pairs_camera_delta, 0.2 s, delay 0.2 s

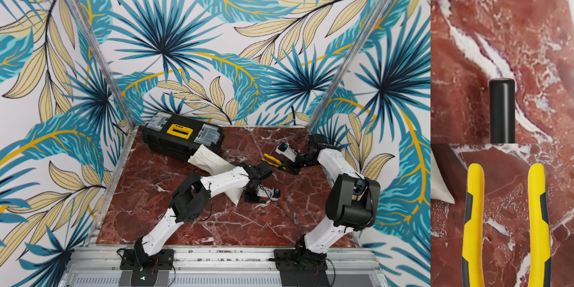R 316 104 887, -57 24 79, 50 -65 57, 41. L 190 262 859, 31 66 68, -24 75 -61, 12. Camera 868, 2 -63 -78

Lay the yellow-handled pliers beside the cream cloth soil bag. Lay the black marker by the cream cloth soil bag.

R: grip=-41 | L: position x=+4 y=+20 z=+16 rotation rx=-0.4 ry=-0.2 rz=+1.4 grip=-12
